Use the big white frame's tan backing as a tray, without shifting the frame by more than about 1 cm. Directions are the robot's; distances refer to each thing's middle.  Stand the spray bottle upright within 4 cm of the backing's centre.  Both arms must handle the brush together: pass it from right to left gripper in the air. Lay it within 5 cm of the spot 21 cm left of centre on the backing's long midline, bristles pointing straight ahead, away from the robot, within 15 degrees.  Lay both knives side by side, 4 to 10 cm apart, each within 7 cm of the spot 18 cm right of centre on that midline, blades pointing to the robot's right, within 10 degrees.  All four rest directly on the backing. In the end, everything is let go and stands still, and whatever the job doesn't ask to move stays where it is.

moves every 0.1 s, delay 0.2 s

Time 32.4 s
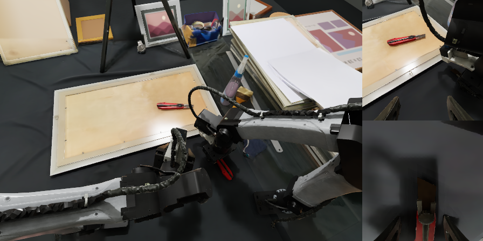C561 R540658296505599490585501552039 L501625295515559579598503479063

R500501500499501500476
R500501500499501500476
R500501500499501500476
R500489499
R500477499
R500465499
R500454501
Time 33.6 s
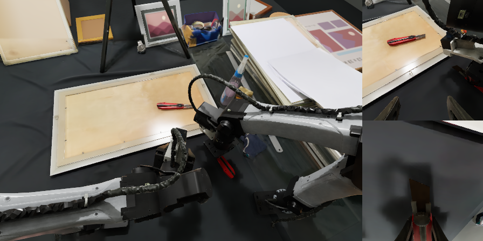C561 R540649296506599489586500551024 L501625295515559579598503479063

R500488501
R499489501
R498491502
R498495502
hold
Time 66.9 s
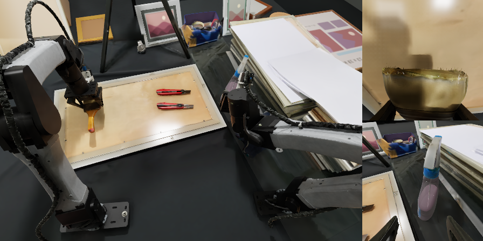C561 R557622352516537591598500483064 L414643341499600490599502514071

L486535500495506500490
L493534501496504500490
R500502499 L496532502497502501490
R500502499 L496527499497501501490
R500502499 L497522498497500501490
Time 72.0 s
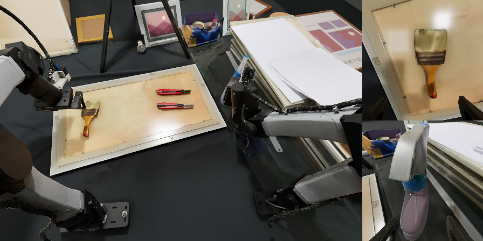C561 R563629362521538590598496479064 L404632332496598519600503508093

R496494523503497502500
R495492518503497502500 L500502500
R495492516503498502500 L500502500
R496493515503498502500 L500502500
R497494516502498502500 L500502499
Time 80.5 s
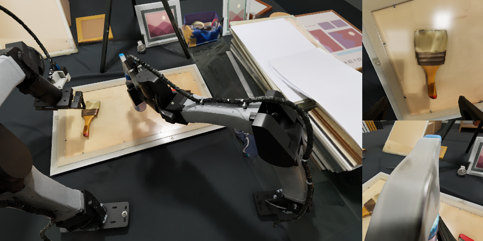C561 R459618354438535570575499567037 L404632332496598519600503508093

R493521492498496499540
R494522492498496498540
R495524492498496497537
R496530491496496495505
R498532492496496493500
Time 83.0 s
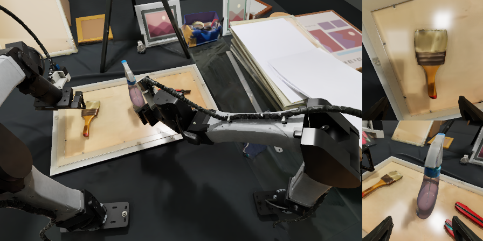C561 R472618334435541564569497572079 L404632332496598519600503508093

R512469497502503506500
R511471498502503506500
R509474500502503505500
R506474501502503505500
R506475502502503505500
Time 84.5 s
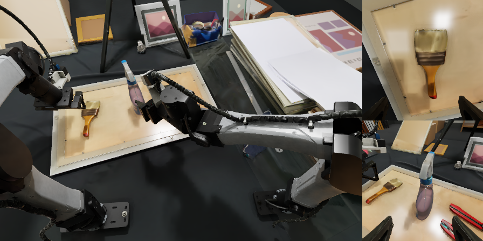C561 R476608333435535568572499569079 L404632332496598519600503508093

R499502500
R499502500
R499502500
R499502500
R499502500
R499502500
R499503500
R499503500
R499503500
R499503500
R499503500
R499503500
R500502500
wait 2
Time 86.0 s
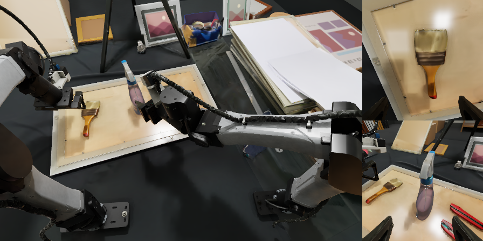C561 R476609332436536568572499569079 L404632332496598519600503508093

done
